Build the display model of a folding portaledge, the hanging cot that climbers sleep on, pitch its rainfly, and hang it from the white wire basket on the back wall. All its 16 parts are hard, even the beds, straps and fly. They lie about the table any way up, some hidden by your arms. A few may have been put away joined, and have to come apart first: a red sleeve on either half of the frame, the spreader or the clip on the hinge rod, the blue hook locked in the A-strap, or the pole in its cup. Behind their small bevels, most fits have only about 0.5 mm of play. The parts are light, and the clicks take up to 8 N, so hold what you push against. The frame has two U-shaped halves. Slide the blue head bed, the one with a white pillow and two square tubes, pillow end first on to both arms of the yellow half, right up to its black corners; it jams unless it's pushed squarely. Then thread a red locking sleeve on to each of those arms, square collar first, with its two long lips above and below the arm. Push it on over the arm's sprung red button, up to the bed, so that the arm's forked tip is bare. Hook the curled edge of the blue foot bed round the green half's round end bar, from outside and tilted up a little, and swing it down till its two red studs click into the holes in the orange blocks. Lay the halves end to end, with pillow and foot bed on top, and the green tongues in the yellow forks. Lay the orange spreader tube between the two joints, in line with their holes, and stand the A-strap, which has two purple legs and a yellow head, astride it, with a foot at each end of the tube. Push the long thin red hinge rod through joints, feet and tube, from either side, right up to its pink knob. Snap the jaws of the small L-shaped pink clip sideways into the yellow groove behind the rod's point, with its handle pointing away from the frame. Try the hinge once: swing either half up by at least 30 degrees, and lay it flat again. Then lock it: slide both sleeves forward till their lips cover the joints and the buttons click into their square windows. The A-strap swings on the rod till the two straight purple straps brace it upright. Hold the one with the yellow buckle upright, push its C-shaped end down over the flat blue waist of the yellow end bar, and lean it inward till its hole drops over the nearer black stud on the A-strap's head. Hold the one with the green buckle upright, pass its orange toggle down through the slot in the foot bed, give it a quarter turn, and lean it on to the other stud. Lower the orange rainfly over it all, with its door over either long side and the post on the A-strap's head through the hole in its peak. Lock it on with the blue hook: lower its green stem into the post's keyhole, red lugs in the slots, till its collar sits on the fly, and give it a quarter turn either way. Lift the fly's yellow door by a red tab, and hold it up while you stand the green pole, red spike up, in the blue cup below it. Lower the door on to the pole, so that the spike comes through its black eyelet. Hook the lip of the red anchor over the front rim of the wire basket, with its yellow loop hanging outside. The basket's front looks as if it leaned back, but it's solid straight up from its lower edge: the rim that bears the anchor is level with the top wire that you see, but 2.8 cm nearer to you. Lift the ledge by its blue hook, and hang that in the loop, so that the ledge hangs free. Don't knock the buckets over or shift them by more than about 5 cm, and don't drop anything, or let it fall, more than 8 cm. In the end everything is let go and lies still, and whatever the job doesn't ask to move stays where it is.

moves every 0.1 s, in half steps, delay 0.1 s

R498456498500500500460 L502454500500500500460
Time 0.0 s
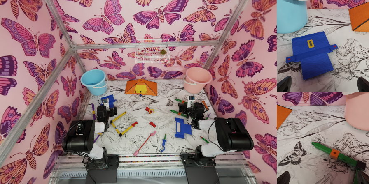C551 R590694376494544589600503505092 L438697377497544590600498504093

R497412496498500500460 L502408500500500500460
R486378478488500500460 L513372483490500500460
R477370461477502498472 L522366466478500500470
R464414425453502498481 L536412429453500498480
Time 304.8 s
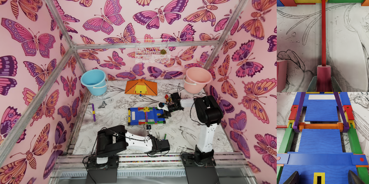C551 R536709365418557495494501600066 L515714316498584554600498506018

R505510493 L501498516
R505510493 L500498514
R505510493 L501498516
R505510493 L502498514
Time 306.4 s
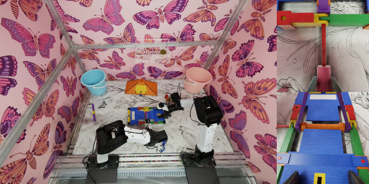C551 R536709365418557495494501600066 L514714326498584554600499505018

R505512493 L507500515
R505510495 L508500511
R505512495497502494500 L509500506
R505510495 L509500504
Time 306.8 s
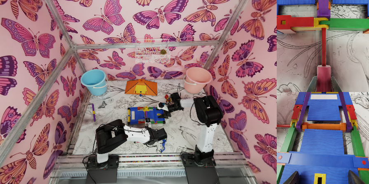C551 R535709365418557495494501600066 L514714328498584554600499505018

R505510495 L509500504
R505510493 L509500504
R505510493 L509500504
R505510493 L509500504
R505510493 L509498503
R505510493 L508500501
R505510493 L506500501
R505510493 L504500499
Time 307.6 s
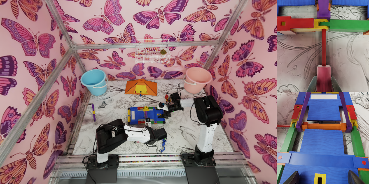C551 R535709365418557495494501600066 L514714329497584554600500505018

R505510493 L504500499
R505510493 L504500499
R505510493 L504500499
R505510493 L504500499
R505510493 L504500499
R505510493 L504500499
R505510493 L504500499
R505510493 L504500499
R505510493
R505510493
R505510493
R505510493
R505510493
R505510493497502496460 L500500502500500500514
R505510493497502496460 L496500503500500502511
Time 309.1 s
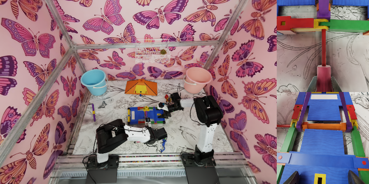C551 R535709364418557494494501600058 L514714329498584554600499506018

R505496503501502496460 L494500501501500504508
R506482511504504497479 L482506493497502509500
R505470515504504497488 L480508477498504511500
R502458524506504499500 L479508463498504511500
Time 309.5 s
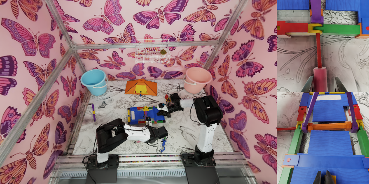C551 R535709362418556492493504600004 L517713330501584555600494507028

R486458549509496494500 L479508451498504513500
R469458575510488490505 L478508443498504513500
R468462569509488494505 L471508450499502514500
R464472559505484493505 L465508453499500514500
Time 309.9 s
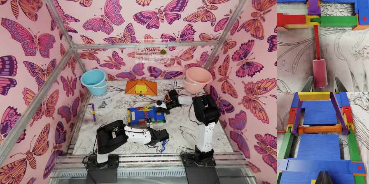C551 R532706370422561491489501599001 L519713326503584554600493506028

R466480549499482492505 L461508454499500516500
R472478546499486494505 L460506458499500516500
R466476549501484496500 L458506469499502518500
R465476545499482494500 L454506482499500518500
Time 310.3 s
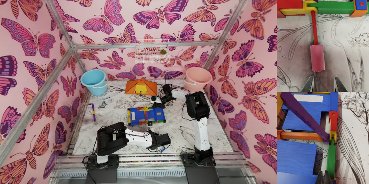C551 R525707379427566484480501598002 L520713321504584554599491506028

R469474544499486496500 L455506486499500518500
R470490526498492498500 L455506488499502518500
R477500506494498501500 L455504488501502518500
R475504510 L457504487501502518500
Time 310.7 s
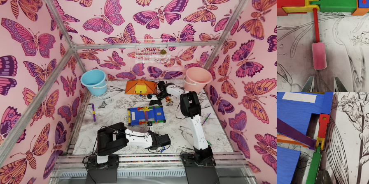C551 R520708385432570478472502596002 L519713321503584553599492507028

R478504516501502506500 L466502490500502514500
R485498517503504508500 L479498498502502510500
R489494518504504509500 L490496502
R491494518503506508500 L496498503
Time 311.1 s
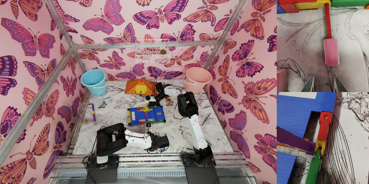C551 R517713384433570476470504595002 L515714319498585553600499506028

R494494511501506508500
R495490507503506508500
R494490503503504508500
R498490498503504506500
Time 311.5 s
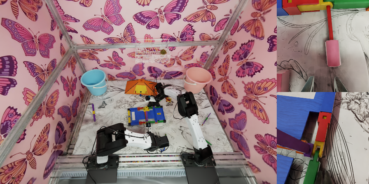C551 R516713384432569477470503595002 L514714319497584554600500506028

R499490494
R498492490
R498492490
R501492492496504501500
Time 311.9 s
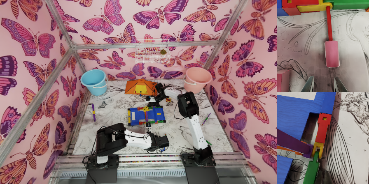C551 R516713384430568479471500596002 L514714319497584554600500506028

R501492492496504499500
R501492492494504499500
R501492492494504499500
R501492492494504499500
R501492492496504499500
R501492492
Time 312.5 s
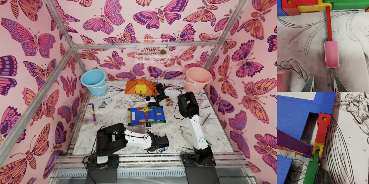C551 R516713384430568479471500596002 L514714319497584554600500506028

R501492492
R501492492
R501492492
R500482498
R501474504498502500500
R505466503499508494500
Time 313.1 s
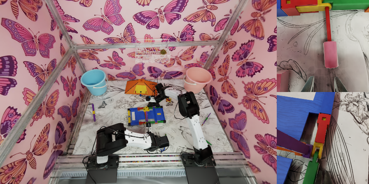C551 R516713384430568479471500596002 L514714320497584554600499506028

R509460503502514487500
R516458499503522481500
R520458496504526479500
R517456503507526481500
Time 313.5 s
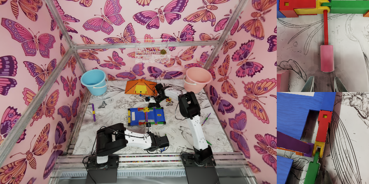C551 R518713381435574481476504597002 L514714320497584554600499506028

R507454515510520490500
R505452519511520494500
R507450517511520494500
R508448513513522492500
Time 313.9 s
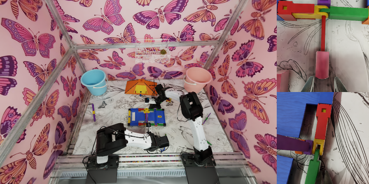C551 R520713379443581486485507599002 L514714320497584554600499506028

R506448513513520492500
R501448516512516498500
R496448521511512504500
R492448524512508508500
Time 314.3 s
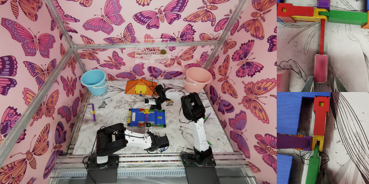C551 R522713378449586490492507599002 L514714320497584554600499506028

R492448524512506510500
R490446524512504512500
R490446524512504512500
R490450522512504510500
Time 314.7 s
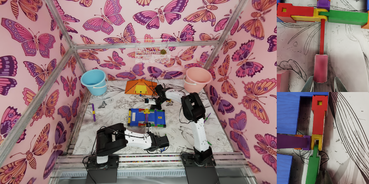C551 R522712378450586491494507600002 L514714320497584554600499506028

R491462520510502510500
R494480513505502507500
R497496507
R496500501
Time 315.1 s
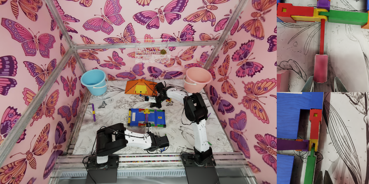C551 R521707380447585496495502600002 L514714320497584554600499506028

hold
hold
hold
hold
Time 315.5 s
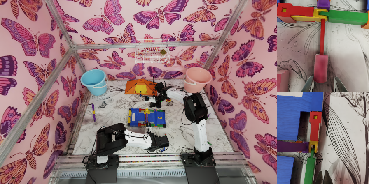C551 R521706380446584496495502600002 L514714320497584554600499506028

hold
R502504500
R502504500
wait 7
R502506500500500500524
R504510497500500500524
R504510497500500500513
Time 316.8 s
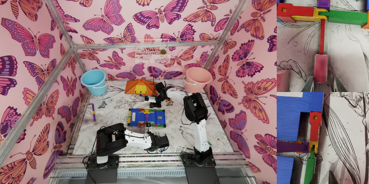C551 R521706380446584496495502600019 L514714320497584554600499506028

R503508495
R495510497
R489514496
R489516494
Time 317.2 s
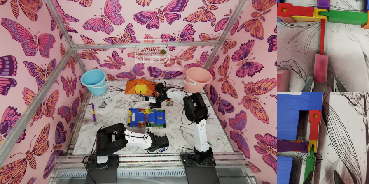C551 R521707380446584496495501600026 L514714320497584554600500506028

R489520494
R488524492
R488526492
R486530488495498497500
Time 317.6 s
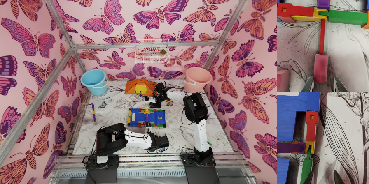C551 R520708381445583498496500600026 L514714320497584554600500506028

R484534489493498497500
R485534486493498497500
R488526490
R488518492
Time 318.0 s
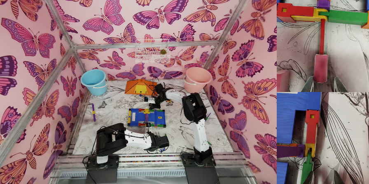C551 R519710380445584497496501600026 L514714320497584554600500506028

R490516492
R490516492
R490516492
R490516492
R492514491
R495510493
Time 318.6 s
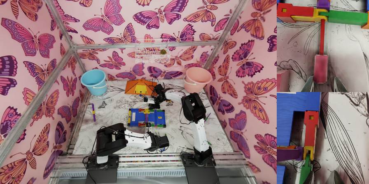C551 R518711381445583497496501600026 L514714320497584554600500506028

R499504494
R501502496
R501502496
R501502496
R501502496
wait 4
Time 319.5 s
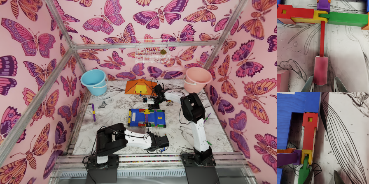C551 R518712380445583496495501600026 L514714320497584554600500506028

hold
hold
hold
hold
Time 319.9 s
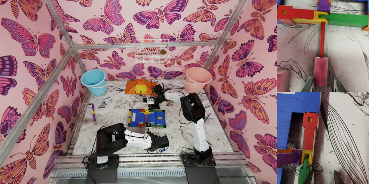C551 R518712380445584496495502600026 L514714320497584554600500506028

R509488504 L497500494
R518478509 L494500489
R524468512 L495498483500502498500
R527460517504502501500 L496496478499506496500
R523466516505502503500 L496492476499508494500
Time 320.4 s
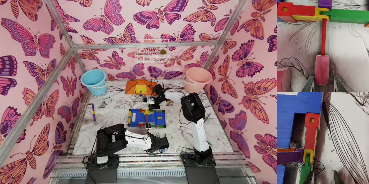C551 R519711379446584493495504600026 L513715318497584554600501504028

R517468517507502505500 L500490476498508490500
R509468519509500504500 L503488483499506492500
R504466520511500506500 L509488492499504492500
R505466505511504506500 L510488498499502492500
